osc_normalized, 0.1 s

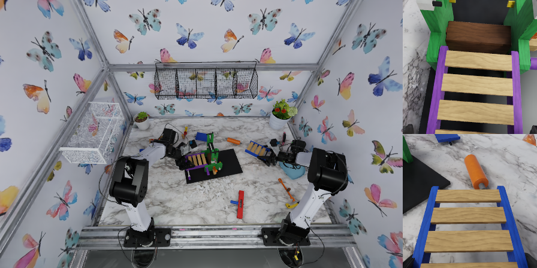R 413 -286 56, 52 76 -39, 83 -56 -1, 83. L 357 123 84, 16 -66 -73, -96 -28 5, 94. Camera -117 68 881, 63 0 -78, -1 -100 0

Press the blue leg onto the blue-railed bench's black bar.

[0.000, 0.000, 0.000, 0.000, 0.000, 0.000, 0.12, 0.010, 0.073, 0.023, 0.031, 0.000, 0.110, -0.15]
